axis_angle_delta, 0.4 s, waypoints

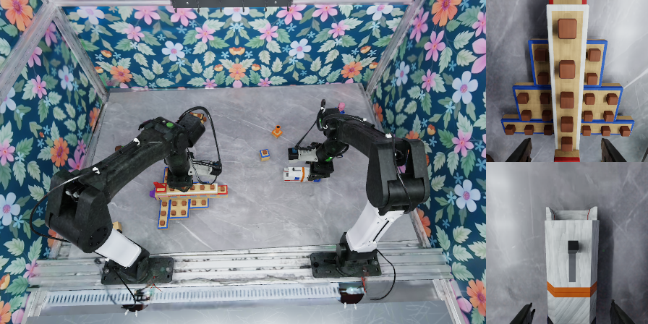R 305 -241 58, 0 26 -97, 100 -6 -1, 62. L 234 169 133, 0 1 -100, -100 0 0, 53. Camera -148 10 877, 51 -2 -86, -3 -100 1

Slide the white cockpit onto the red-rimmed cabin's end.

right position: 0.0 1.3 -2.3; rotation: 0.99 -0.04 0.13 1.1; gripper: 6.2
left rotation: 0.57 0.82 -0.01 0.1; gripper: 5.3
